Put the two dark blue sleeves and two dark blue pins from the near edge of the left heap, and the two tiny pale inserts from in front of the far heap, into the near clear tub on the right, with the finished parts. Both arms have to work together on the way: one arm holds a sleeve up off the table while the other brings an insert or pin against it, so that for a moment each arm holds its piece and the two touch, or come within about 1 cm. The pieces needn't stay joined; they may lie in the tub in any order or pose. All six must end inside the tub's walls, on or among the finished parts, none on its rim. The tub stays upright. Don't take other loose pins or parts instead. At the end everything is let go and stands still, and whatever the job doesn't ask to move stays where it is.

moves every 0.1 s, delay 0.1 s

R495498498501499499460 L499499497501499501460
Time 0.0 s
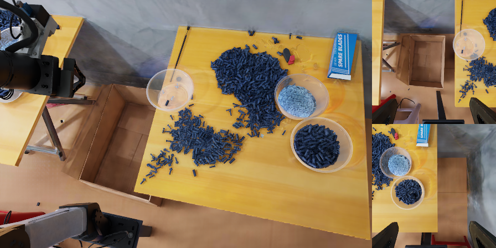C566 R600608296508589545598501480092 L430605327510589545598498481092

R490497496502499499460 L498497493502498503460
R478503497501496499460 L501503490501497502460
R469508499499494498474 L506508488499496501463
R463512501498494498485 L509514489498495500475
R464514502497495498500 L510516491497493500493
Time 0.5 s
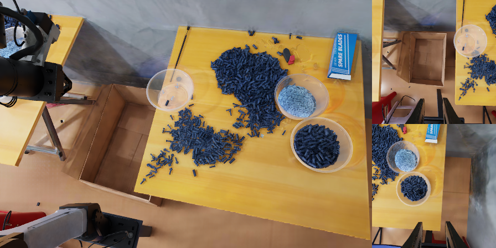C566 R592610295505590543599500489029 L431607324508590543598500482020

R468514502498497498500 L508515492497493500500
R469515502498497498500 L507514492498492500500
R469517503497497498500 L507514492498492499500
R468519503496497498500 L508515491498492499500
R468521505496497498500 L509515492498493499500
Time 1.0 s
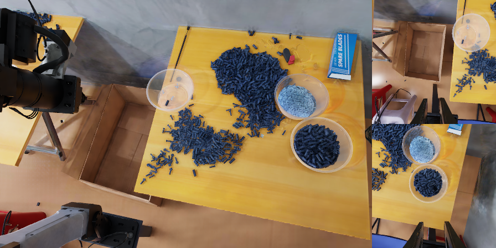C566 R576618296501593538600498502028 L435615320506593538599499488017

R467524506495497498500 L509516492497493499500
R468524505494497498500 L508515493497493499500
R467524505495496498500 L508516493497492500500
R467523505496496498500 L508516493498492500500
R468523504496496498500 L508516493498492500500
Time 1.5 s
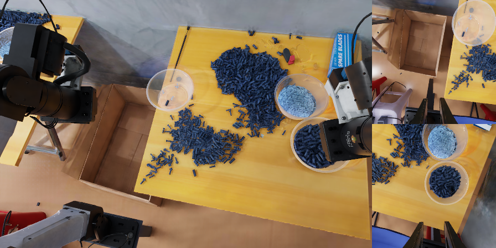C566 R560627298499595530599496514028 L439623316504595531600498494017

R468524503496496498500 L507516493498492499500
R468525504496495498500 L508517493498492499500
R469525503496495498500 L508517493498493499500
R468527502496495498500 L507518493497493500500
R467528501495495499500 L507519494497493500500
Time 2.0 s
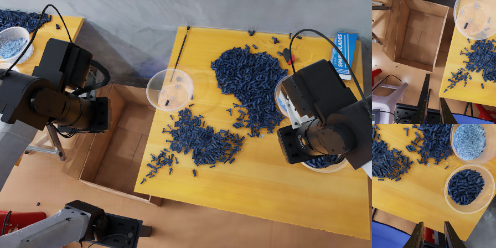C566 R546636299498597524597496525028 L443631313502597525600498501017

R467528501494494500500 L507520495496493500500
R478520500496497500500 L505514497497494500500
R477522500496496500500 L506516497496494500500
R473525500496494501500 L508520496496495499500
R470531500495492500500 L510523494494495499500
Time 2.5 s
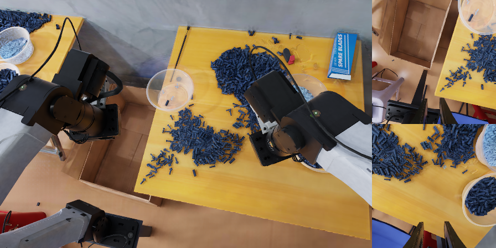C566 R535645300498598519594495534028 L446637310501598520600498507017

R467531502495490500500 L510524493493494499500
R465528505496489501500 L511524493493493498500
R474519504497491502500 L508518495494494498500
R477517504497490502500 L507517495494493498500
R477518506497489502500 L507517496494493498500
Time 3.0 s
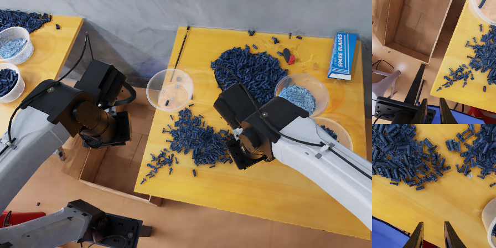C566 R526658301498599511590496544028 L448646308500599513599498514017

R477523505496486502500 L504519497493491499500
R479525503494485501500 L502519498492490499500
R486520506495484502500 L500516499492490498500
R490515509495485503500 L500514499493490498500
R493507509497488504500 L499510500495492498500
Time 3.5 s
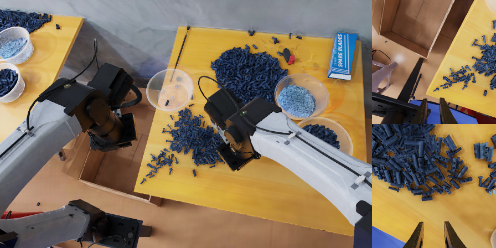C566 R521669301499600503582499558028 L449652307500600504597500523017

R494505506499492503500 L502508500497495499500
R496505503500496502500 L503506499497497499500
R496507502499498500500 L504506499498498499500
R497509499 L504506498
R498510498498499499500 L504506498498499499500
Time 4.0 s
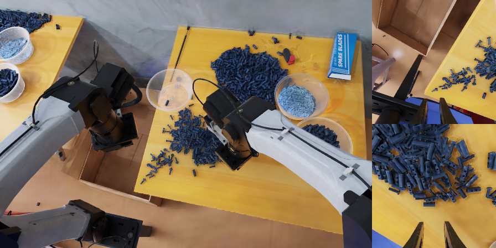C566 R520671302498600500577501564028 L449654307500600501596500528017

R498509498 L504506498
R499510497499499498500 L505506499498500499500
R500511496 L505506498
R500510495 L504505498
R499508496 L503504498
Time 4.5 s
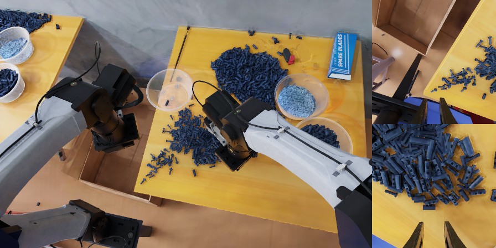C566 R520673301499600499576501564028 L450655307501600500596500528017

R498506497 L503503499
R499506498 L503503499
R499506498 L503503499
R499506498 L503503499
R499506498 L503503499
R499506498 L502503499
R499505497 L501502500
R500503498
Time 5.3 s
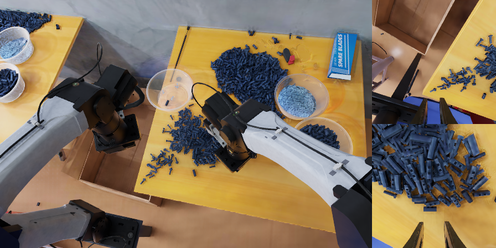C566 R520674301500600498576501565028 L450655306501600499596499528017

hold
hold
hold
R499504501
R497506501
R497508500
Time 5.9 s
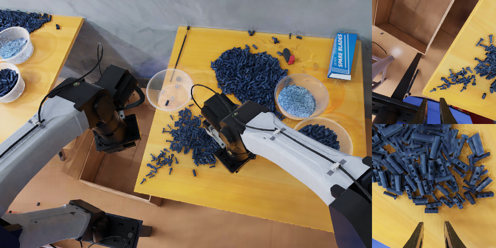C566 R520675301500600498576501565028 L450655306501600498596499528017

R497509500
R498506500
R499506500
R499506500
R500506499
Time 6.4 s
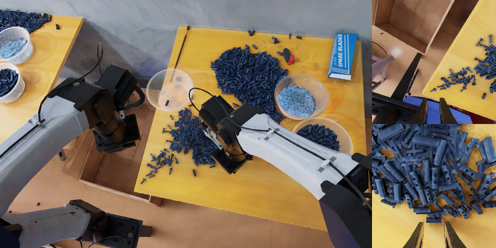C566 R519678301500600498575501566028 L450656306501600498596499528017

R501505498
R501503499
R501503499
R501502499
R501502499
R501503499
R501503499
R501502499
R501503499
R501502499500501500481
R501502499500501500481
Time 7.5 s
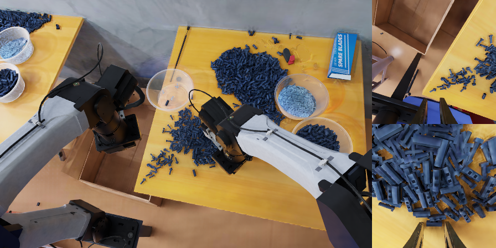C566 R519679301500600499575501566023 L450656306501600498596499528017

R501502498499501500491
R501502497499501500493
R501502497499501500493
R501502497499501500493
R501502497
R501502497
R501503497
R501502497
R501502497
R501502497
R501502497
R501502497
R499487500501502502490
R496472504504502503490
R504460504504504503490
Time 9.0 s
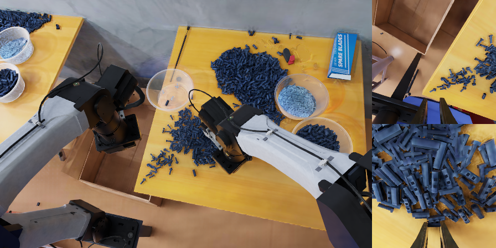C566 R519679301500600499575501566017 L450656306501600498596499528017

R510448507505506504490
R518436512507507506490
R526431514508507506490
R537437516507507505490
R543444517507505505490
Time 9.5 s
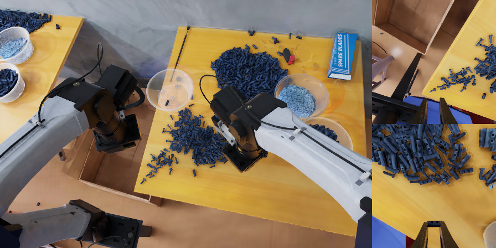C566 R527665299501600497579501562017 L450656306501600498596499528017

R544456517507504504490
R542464517507503503490
R536469515506502503490
R538477513505501502490
R541481512504501502490
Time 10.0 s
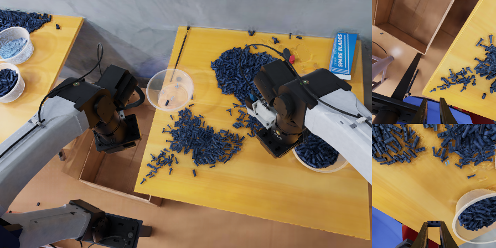C566 R544655304500600498583501556017 L450656306501600498596499528017

R541484509504501501490
R540492509502502501490
R538500509501502501490
R531502506
R529508507500501500490
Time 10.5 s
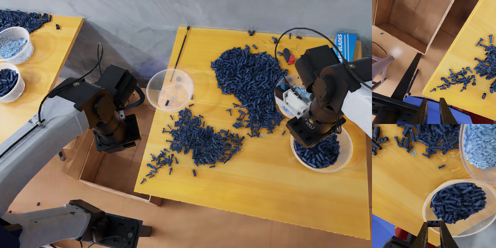C566 R560655308500600498586501552017 L450656306501600498596499528017

R528512508500502500490
R522511506
R520512503499503500490
R518511504500503500490
R516509502500503501490
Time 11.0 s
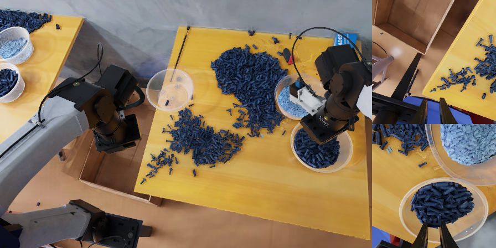C566 R568659311499600498587501549017 L450656306501600498596499528017

R515509501499504501490
R513508501500505500490
R513509502500505500490
R510506500499504500490
R506505500499503500490
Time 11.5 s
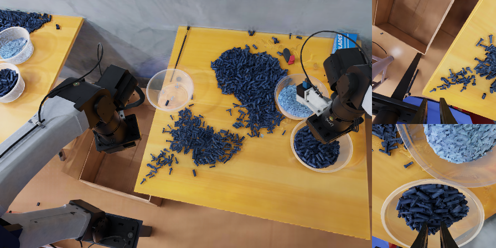C566 R572663312499600498589501546017 L450656306501600498596499528017

R502505500
R500506500
R499505499500501501490
R499505499
R498505500
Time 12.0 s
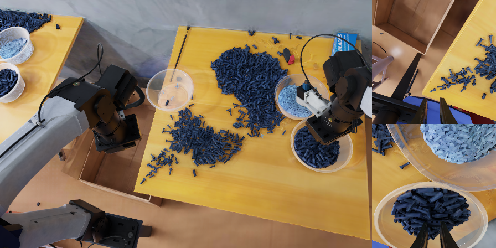C566 R572666312499600498589501546017 L450656306501600498596499528017

R499503500
hold
hold
hold
hold
R498485503503501500514
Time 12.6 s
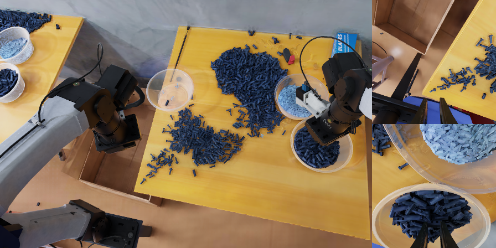C566 R572667312499600498589501546017 L450656306501600498596499528017

R498471506506502500507
R490461505506503500500
R482452506508505501500
R471452505509506501500
R465457502508507501500
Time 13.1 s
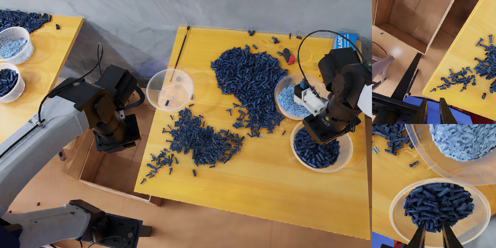C566 R569661311500600497590502544023 L450656306501600498596499528017

R465463500507508501500
R463472499506509501500
R461478498505510501500
R461481498504510502500
R461484498503510502500
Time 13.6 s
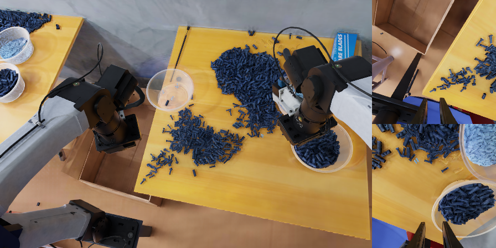C566 R553655308500600498592501539023 L450656306501600498596499528017

R460488498503511502500
R460492497502510501500
R459496497502510501500
R458497499502510502500
R458497499502510502500
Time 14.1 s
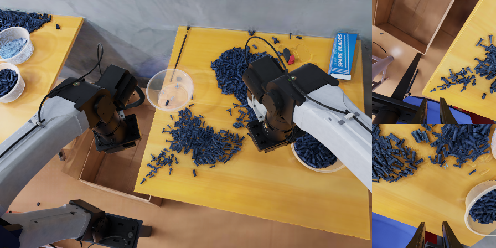C566 R536654304500600499595500532023 L450656306501600498596499528017

R458499499503511502500
R457501499503511503500
R458502500503510503500
R458505500502511503500
R458508499502511503500
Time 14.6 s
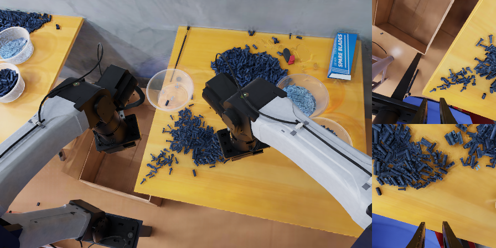C566 R520658301501600499597500524023 L450656306501600498596499528017

R469505501502509503500
R472506501502510503500
R472508502502510503500
R475513500501510502500
R482516497500510501500
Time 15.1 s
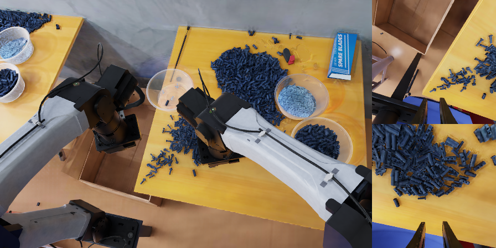C566 R509665299501600499599499514023 L450656306501600498596499528017

R488512498500509501500
R493512497500508500500
R497513496499507499500
R498514496498506499500
R499510497498504499500
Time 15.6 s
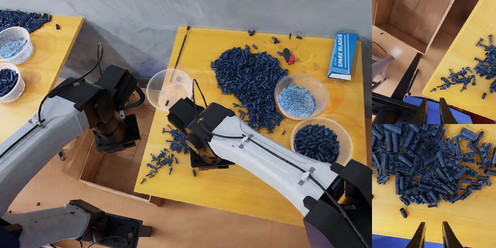C566 R505671298501600500600500505023 L450656306501600498596499528017

R499508498499504500500
R498508498500503500500
R498508498
R498508498499502500500
R499508498
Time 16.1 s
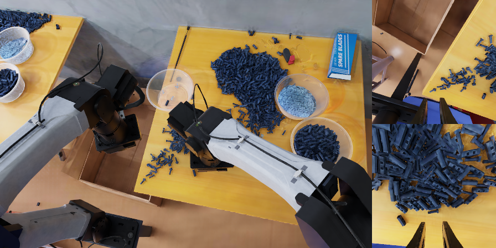C566 R504674298501600499600499501023 L450656306501600498596499528017

R500505498
R500503498
hold
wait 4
R499504499
R499506498
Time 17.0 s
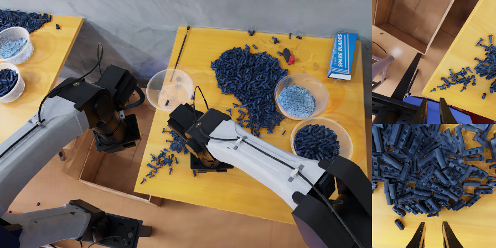C566 R504676297501600499600499500023 L450656306501600498596499528017

R499506498
R500506498
R499506499
R500506499
R500506499
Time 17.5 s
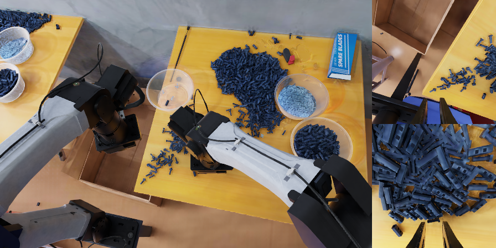C566 R504678297501600499600499499023 L450656306501600498596499528017

R500503499
hold
hold
hold
R500501499500500500485
R500501500500500500485
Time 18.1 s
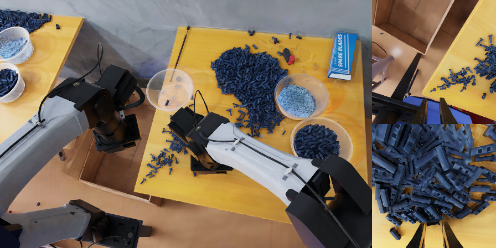C566 R504679297501600499600499499020 L450656306501600498596499528017

R501501499500500499493
R502501499500500499494
R502501499500500499494
R502501499500500499494
R502501499
R502501499
R502501499
R502501499
R502501499
R502501499
R502501499
R502501499
R499484502502499501490
R497468504504498504490
R505456506504497504490
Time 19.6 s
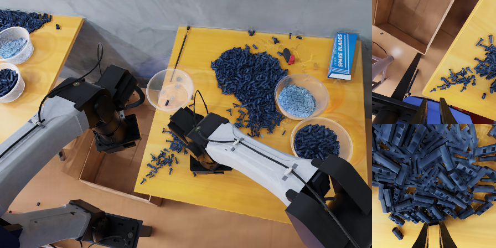C566 R504679297500600499600500499015 L450656306501600499596499528017

R512445510505497505490
R523437510506494505490
R534436510506493505490
R540445509506492505490
R542456508505491504490
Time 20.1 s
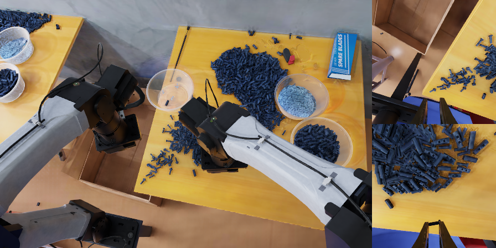C566 R513665295501600498600499503015 L450656306501600499596499528017

R541468504503491502490
R542474505502491501490
R543475505503490501490
R542475506503491502490
R543477506504490502490
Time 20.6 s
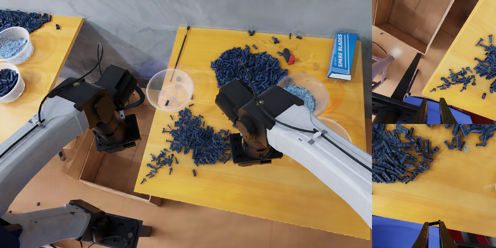C566 R529657297501600497599499510015 L450656306501600499596499528017

R545480506504490502490
R544482505503490501490
R544485507504490501490
R544487509505489501490
R543489508505490501490
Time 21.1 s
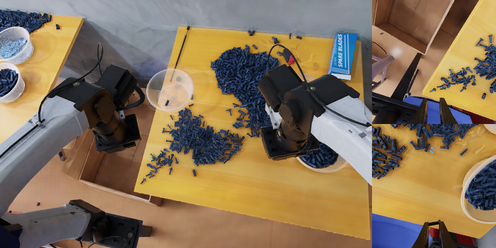C566 R546655299500600497598500517015 L450656306501600499596499528017

R543491509506489501490
R543493510506488501490
R533492508505489501490
R530498507504489500490
R529504507502488500490
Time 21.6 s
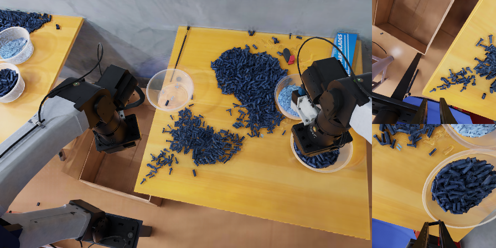C566 R561657302499600497597501525015 L450656306501600499596499528017

R524502504502491500490
R523505504501490500490
R521509504500490500490
R518508503500492499490
R517508502500492499490
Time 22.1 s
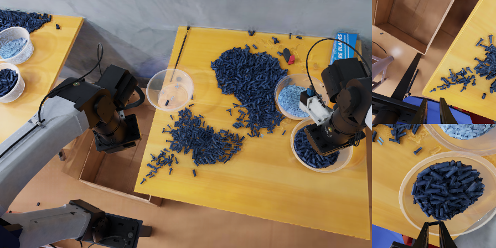C566 R569661304499600498594502535015 L450656306501600499596499528017

R516506503501491499490
R517505503501492500490
R514503502501493500490
R508502502501495500490
R503502502501496499490
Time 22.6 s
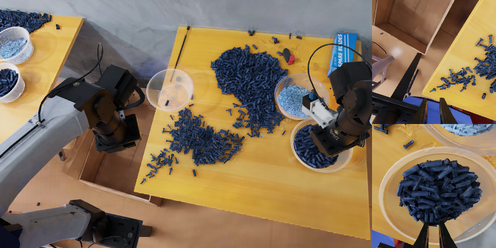C566 R573664304499600497591502542015 L450656306501600499596499528017

R501503502
R501502501
R500503501
R499503502
R499501502
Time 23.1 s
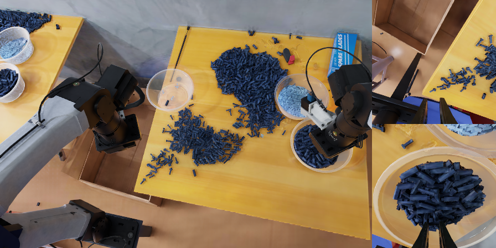C566 R573666304499600497590502543015 L450656306501600499596499528017

hold
R502497502
R502497502
R502497502
R502497502
R502497502
R502497502
R502497502
R501497502
R501497502
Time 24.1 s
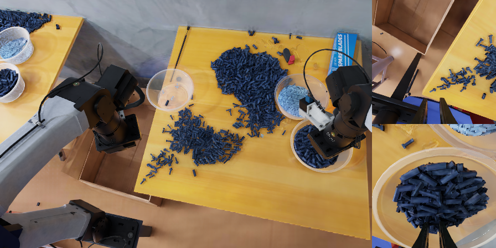C566 R573667304499600497590502544015 L450656306501600499596499528017

R501497502
R501497502
R500497502
R500497502
R500497502
R500498502
R500498502
R500498502
R500498502
R500498502
R500498502
R500498501
R500498501
R500498501
R500484505504498501514 L506496502502501500500
R500470508507497501506 L512492505503501499500
R494462510505495501500 L523492501503500498500
R489460510503493500500 L530496495
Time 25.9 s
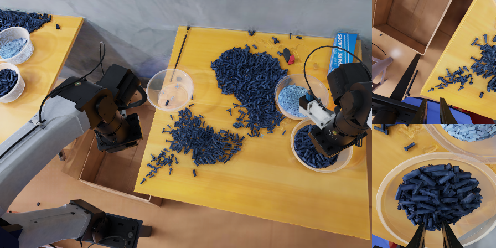C566 R573664305499600499589501546022 L453654307502600500596498527017

R477469513501492500500 L536501489
R467477515500491500500 L538502488500497500500
R466485515499493500500 L535502489500495500500
R466498515497494500500 L534503489500495499500
R465505516497496500500 L535505489500495499500
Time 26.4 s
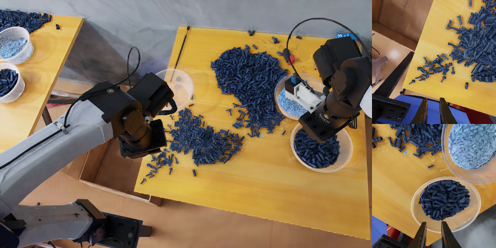C566 R563651311499600502582500557021 L467655302502600501597498524017

R464509516497496500500 L534505489500495500500
R464515516498494500500 L534507489500495500500
R466521517499493500500 L533509489500495500500
R474520513499494500500 L525508492500496500500
R479526509498494500500 L522511493500496500500
